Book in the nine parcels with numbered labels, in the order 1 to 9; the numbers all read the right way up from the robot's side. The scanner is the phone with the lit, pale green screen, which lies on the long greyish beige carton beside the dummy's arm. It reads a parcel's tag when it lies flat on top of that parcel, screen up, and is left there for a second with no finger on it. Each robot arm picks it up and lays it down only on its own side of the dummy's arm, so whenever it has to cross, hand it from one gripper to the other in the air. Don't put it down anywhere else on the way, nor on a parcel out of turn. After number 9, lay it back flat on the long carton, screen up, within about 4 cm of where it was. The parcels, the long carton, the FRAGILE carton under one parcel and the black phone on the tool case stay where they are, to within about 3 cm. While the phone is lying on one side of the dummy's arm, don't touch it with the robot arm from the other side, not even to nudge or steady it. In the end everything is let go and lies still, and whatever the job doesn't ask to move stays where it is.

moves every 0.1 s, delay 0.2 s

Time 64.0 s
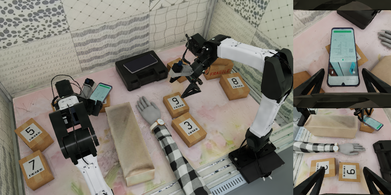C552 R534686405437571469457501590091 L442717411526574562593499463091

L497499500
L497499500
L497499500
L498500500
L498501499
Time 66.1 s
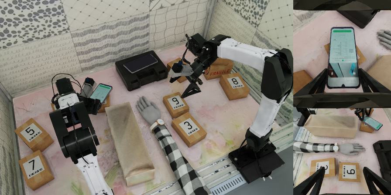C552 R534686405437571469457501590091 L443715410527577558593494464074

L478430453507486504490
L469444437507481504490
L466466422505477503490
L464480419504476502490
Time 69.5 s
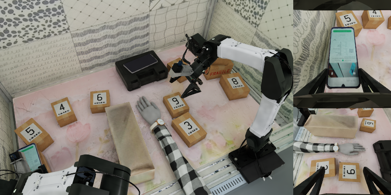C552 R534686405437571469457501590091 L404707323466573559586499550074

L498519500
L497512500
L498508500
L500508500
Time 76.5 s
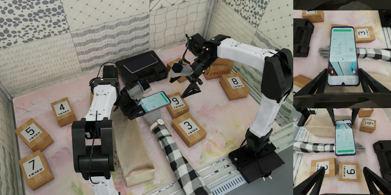C552 R534686405437571469457501590091 L498693389557577529547498412074

L506492499501502497490
L503496499
hold
hold
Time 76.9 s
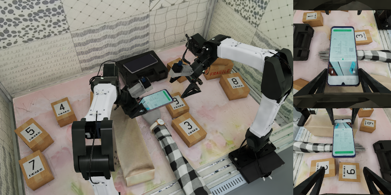C552 R534686405437571469457501590091 L500691389560575528544498410074

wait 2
R494503497
R488507494501499499500
R476511488
R465515483
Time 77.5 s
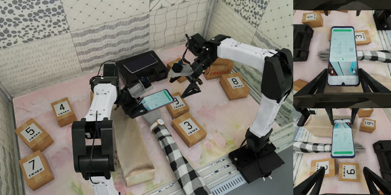C552 R534686405436571470458501591091 L500691389561574528544498410074

R463515484
R466512489500503499500
R476507497501504499500
R482505500501504499500
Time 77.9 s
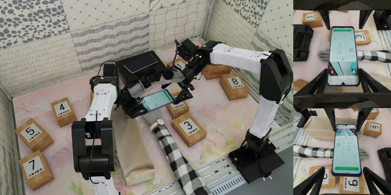C552 R524690398439572467454502589091 L500691389561574528544498410074

R489504503501504499500
R493502504501503500500
R495501504
R496501503
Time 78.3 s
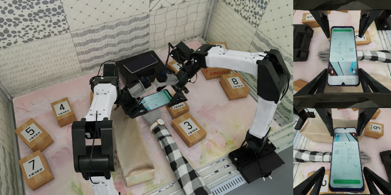C552 R520691397438572468456503590091 L500691389561574528544498410074

R497501503
R497501502
R498501502
R498501501
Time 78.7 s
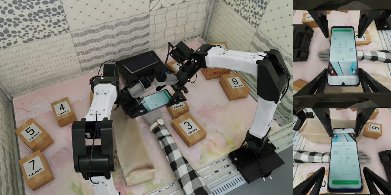C552 R520691398438572469457502590091 L500691389561574528544498410074

hold
hold
hold
hold
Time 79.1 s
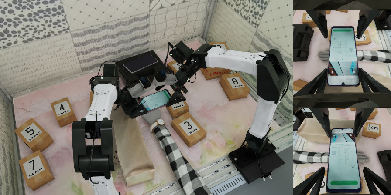C552 R519691398438572470458501591091 L500691389561574528544498410074

hold
R500500500500500500460
R500500500500500500460
R500500500500500500460
R500500500500500500460
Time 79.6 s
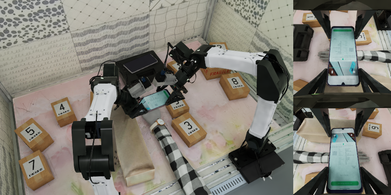C552 R519691398438572470458502591075 L500691389561574528544498410074

R500500500500500500460
L500500499500500500518
L500500499500500500518
L500500499500501500517
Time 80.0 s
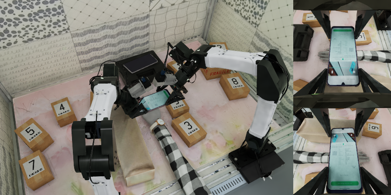C552 R519691398438572470458502591075 L500691389561574528544498410075

R500497499 L500502498
R499494498 L500503498
R499494498 L501503498
R499494498 L493500494
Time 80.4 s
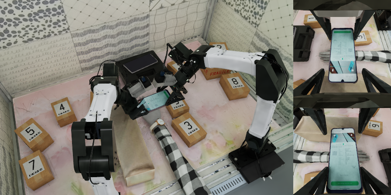C552 R519692398439574471458502591075 L500690389561574529544499410091

R499495498 L486497491499500499500
R504491500500501502490 L474493485
R508487501500504502490 L463489480500500497500
R522478507500511502490 L469491480
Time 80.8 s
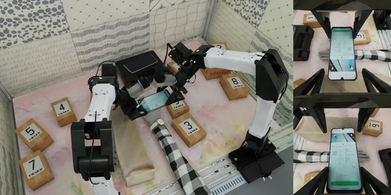C552 R520692398439574470458502591075 L496690388561574529544499410091

R535470511500518502490 L479494482500502497500
R551469520501527503490 L493498487499504498500
R560475526502533502490 L501499491499504499500
R565489528502537500490 L502499493
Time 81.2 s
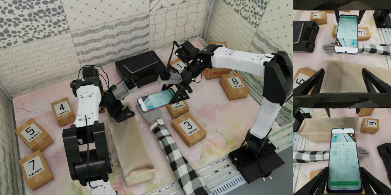C552 R528687400435572478471503596075 L486687384562572531546499411091

R565498531502538499490 L502499496
R565504534502539499490 L501499497
R565505535503539500490 L502499497
R565505536504539500490 L501499498
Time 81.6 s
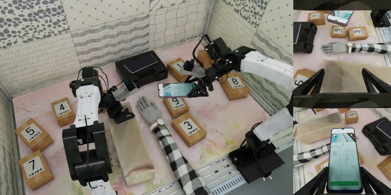C552 R551685406431573502508505600075 L487687383563572529544499410091

R565505535505539500490
R566506536505538499490
R567508536505538499490
R568509536505538498490
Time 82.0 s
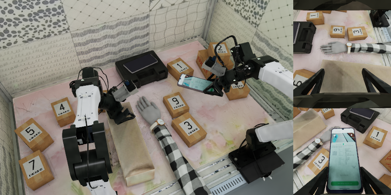C552 R572688413438573529547506588075 L487687382563572528543497410091

R569510535506537498490
R569511535506537497490
R570512535507537497490
R564516533507533496490
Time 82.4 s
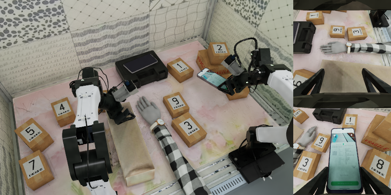C552 R593694421454574549578507563075 L487687382563572528543497410091

R560519532507531496490
R550520529507525495490
R543518527507521495490
R533509524508515495490
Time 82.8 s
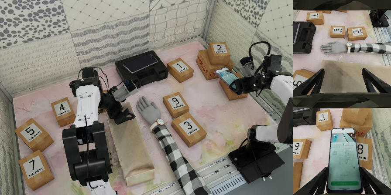C552 R610703426471575559593507536075 L487687382563572528543498410091

R527502522509512495490
R520496519509508494490
R516493516508506494490
R514493513506505495490
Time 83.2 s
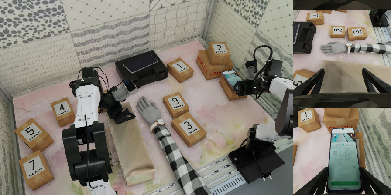C552 R615708429478575563596507526075 L487687382563572528543498410091

R513494511505505495490
R512495510505504495490
R512494510505504495490
R510495509505503496490
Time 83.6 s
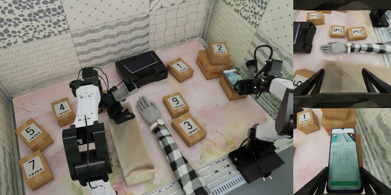C552 R616707430479574564597505525075 L487687382563572528543498410091

R508496506503503497490
R505498504502502498490
R502499501
R500500500
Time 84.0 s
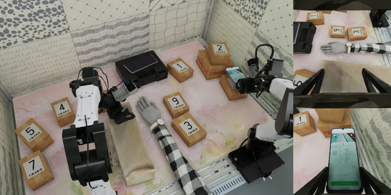C552 R619706432484572568597501522075 L487687382563572528543498410091

hold
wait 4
R499506500
R499511500
R499517500
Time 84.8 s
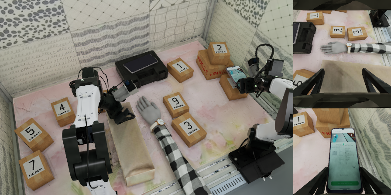C552 R619706432485572568598500522075 L487687382563572528543498410091

R499519501
R500516503
R501511504
R501505506503500499490
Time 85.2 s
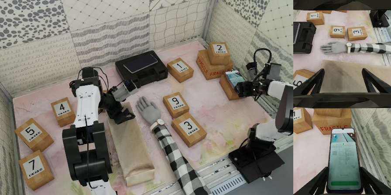C552 R619714430484574566598502522075 L487687382563572528543498410091

R501503505
R500502503
R501501502
hold
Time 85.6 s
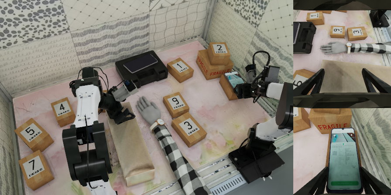C552 R619715431485572567598501522075 L487687382563572528543498410091

hold
R500501501500499500519
R500501501500499500519
R499501501500499500517
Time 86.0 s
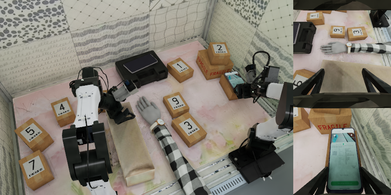C552 R619715432485572568598500522075 L487687382563572529543498410091

R498503497
R498505495497499501500
R498505495497500501500
R498504495497499501500
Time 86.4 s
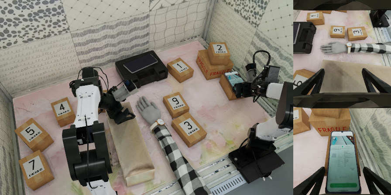C552 R619714433485570570598499522091 L487687382563572529543498410091

R498503496
R499502497
hold
hold
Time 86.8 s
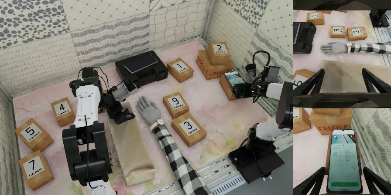C552 R619715432484572568598501522091 L487687382563572529543498410091

hold
hold
R501498501
R501498501
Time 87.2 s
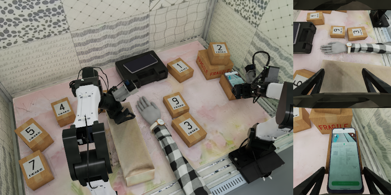C552 R619715431484572567597501522091 L487687382563572529543498410091

R501498502
R501498502
R500498502
hold
hold
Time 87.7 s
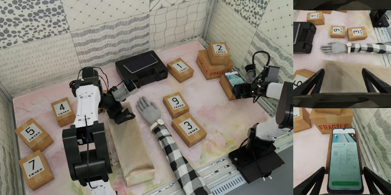C552 R619715432484572568597501523091 L487687382563572529543498410091

hold
R501500500500501500460
R500500500500501500460
R500500500500501500460
R500500500500501500460
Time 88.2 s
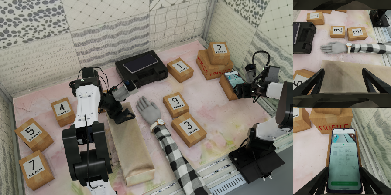C552 R619715432484572568597501523074 L487687382563572529543498410091

R501500500500501500460
R502493500
R501485500
R499467499
R496449500
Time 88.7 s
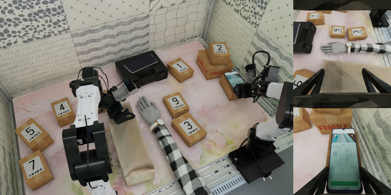C552 R619714432484573567597501523074 L487687382563572529543498410091

R487442500503499499490
R476445498504498500490
R453466487501497500490
R438482480498497501490
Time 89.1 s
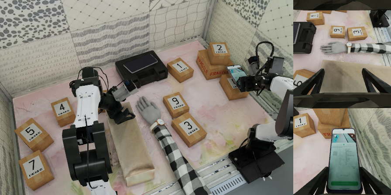C552 R616699432484571568597499523074 L487687382563572529543498410091

R426492478499498501490
R426496480500501501490
R428500483502504500490
R430502487504507500490
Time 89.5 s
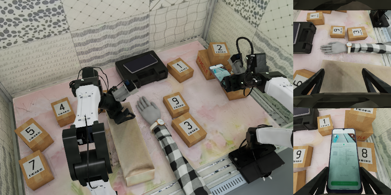C552 R589696424474574562593501538074 L487687382563572529543498410091

R431504492505509501490
R428498498508509503490
R432494505511510507490
R435494507512509509490
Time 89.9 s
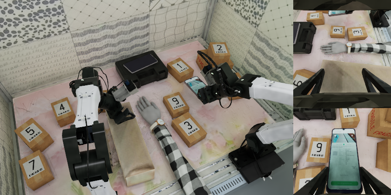C552 R564705413476581554589497545074 L487687382563572529543498410091

R449499509511509509490
R459502510510508508490
R472499512509507508490
R479494513509506508490
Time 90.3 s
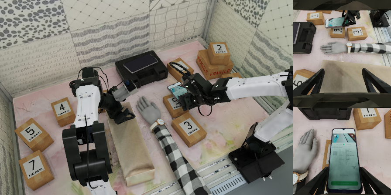C552 R547711410475579556590497544074 L487687382563572529543498410091

R485487513509505507490
R488484512509504506490
R491484511508504505490
R492485511508504505490
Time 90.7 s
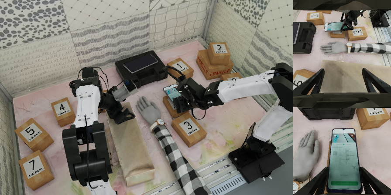C552 R543713411475578558591498542074 L487687382563572529543498410091

R493485511507503504490
R493486510507503504490
R494488509506503503490
R496491506505502502490
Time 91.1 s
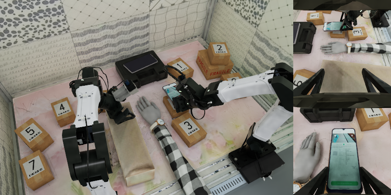C552 R542712412474576560591499541074 L487687382563572529543498410091

R499496503
hold
hold
R501502499
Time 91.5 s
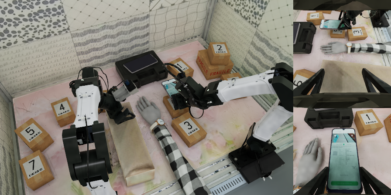C552 R541709414474572564592499539074 L487687382563572529543498410091

R501502499
R501502499
R501502499
R501502499
R501502499
R501502499
R501502499
R501502499
R501502499
R501502499
R501502499
R501502499
R501502499
R501507499
R501512499
R501519499
R500522500
R498519500
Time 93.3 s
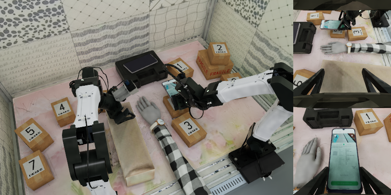C552 R542712413475573564592498539074 L487687382563572529543498410091

R496513501
R495507502501500504490
R495503502501500504490
R497501501
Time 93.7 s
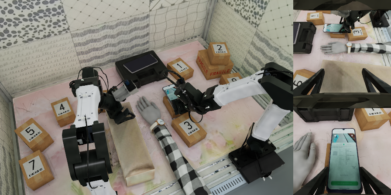C552 R542718413476573563592497539074 L487687382563572529543498410091

R498501501
hold
hold
R500501500500500500519
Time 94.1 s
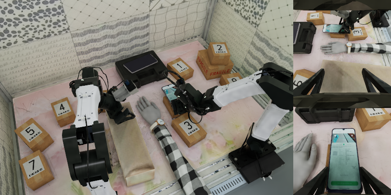C552 R542718413474572564592499539074 L487687382563572529543498410091

R500501500500500500519
R500501500500500500517
R503503499
R504505498498500497500
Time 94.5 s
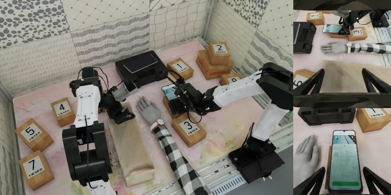C552 R540718414472571565592501539091 L487687382563572529543498410091

R504505498498500497500
R504505498498500497500
R503504498
R502503498
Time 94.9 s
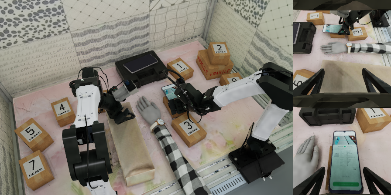C552 R541718414473571565592500539091 L487687382563572529543498410091

R501501499
hold
hold
R498499500
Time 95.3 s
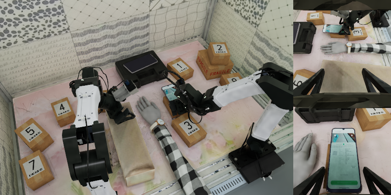C552 R542719413474573564592498539091 L487687382563572529543498410091

R498498500
R498498500
R498498501
R498498501
R498498501
R498499500
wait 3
R500499501501500501460
R499499501501500501460
R499500500501500501460
